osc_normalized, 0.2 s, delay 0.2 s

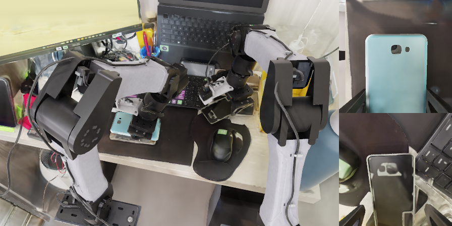R 392 -76 50, -10 11 -99, 80 60 -1, 88. L 255 170 48, 0 39 -92, 100 2 1, 76. Camera -119 -4 715, 54 12 -83, 21 -98 0

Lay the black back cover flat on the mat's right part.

[-0.002, 0.000, -0.006, 0.000, 0.000, 0.000, -0.90, -0.005, -0.001, -0.003, 0.003, 0.005, -0.002, -0.42]
